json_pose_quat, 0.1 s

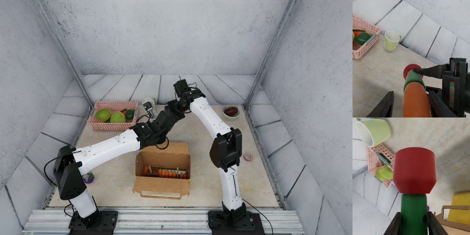R 435 -10 231, 24 58 -78, -71 -45 -55, 35. L 376 16 281, 90 4 -44, 25 -87 42, 48. Camera -145 -56 875, 66 0 -75, 0 -100 1
{"right": {"position": [0.435, -0.010, 0.231], "rotation": [0.331, -0.850, 0.409, 0.020], "gripper": 0.035}, "left": {"position": [0.376, 0.016, 0.281], "rotation": [0.117, 0.819, 0.227, 0.514], "gripper": 0.048}}

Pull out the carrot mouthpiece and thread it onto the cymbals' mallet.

{"right": {"gripper": 0.029}, "left": {"position": [0.377, 0.013, 0.285], "rotation": [0.123, 0.817, 0.225, 0.516], "gripper": 0.040}}
